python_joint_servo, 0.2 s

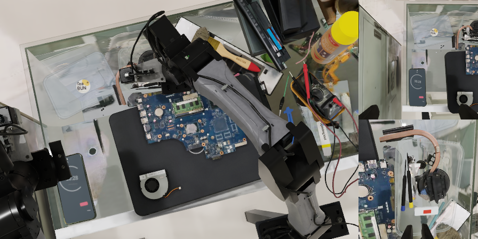R joints 27 121 106 -58 -5 -60, 422 1 119, 22 21 -95, 97 -8 21, 12. L joints 12 76 98 -84 7 10, 274 274 314, 46 0 -89, 1 -100 1, 92. Camera 139 36 1139, 16 -4 -99, -24 -97 0
right.servo_j([0.467, 2.107, 1.853, -1.007, -0.081, -1.044])
right.gripper.move(0.012)
left.servo_j([0.214, 1.332, 1.705, -1.466, 0.117, 0.179])
left.gripper.move(0.092)

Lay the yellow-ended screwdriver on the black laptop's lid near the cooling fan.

right.servo_j([0.462, 2.128, 1.865, -1.019, -0.086, -1.051])
right.gripper.move(0.013)
